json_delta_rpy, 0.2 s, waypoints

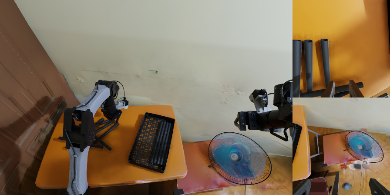R 283 -353 310, 49 -1 -87, 0 -100 1, 92. L 397 244 93, -13 -8 -99, -59 -79 14, 23. Camera -85 34 819, 68 4 -73, 6 -100 0

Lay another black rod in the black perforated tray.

{"right": {"position": {"x": -0.2, "y": 0.1, "z": 0.1}}, "left": {"position": {"x": -6.6, "y": 48.3, "z": 9.9}, "rotation": {"roll": 6.5, "pitch": 0.6, "yaw": -6.0}}}
